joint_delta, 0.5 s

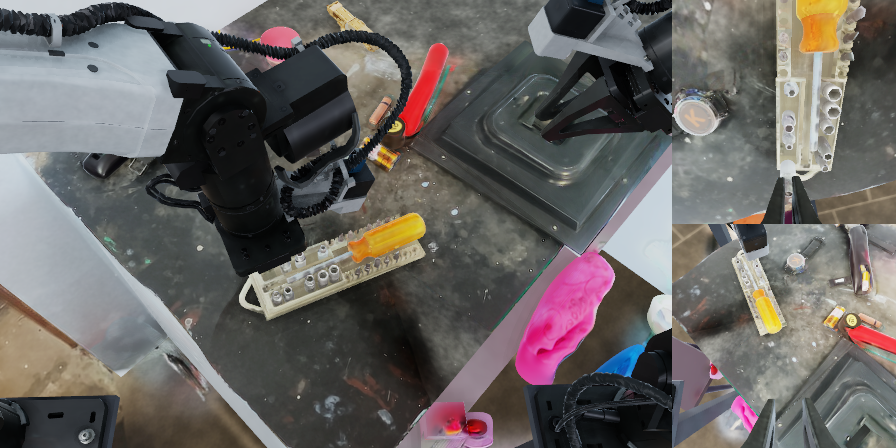R joints -3 84 70 -78 -40 -94, 241 -216 188, 0 64 -77, 100 -1 -1, 20. L joints -57 95 63 -53 0 11, 168 54 75, 5 -8 -100, -92 -38 -1, 6. Camera -85 -1 569, 50 -3 -87, -3 -100 2

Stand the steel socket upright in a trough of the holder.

R500500500500500500499 L503514505495501503494
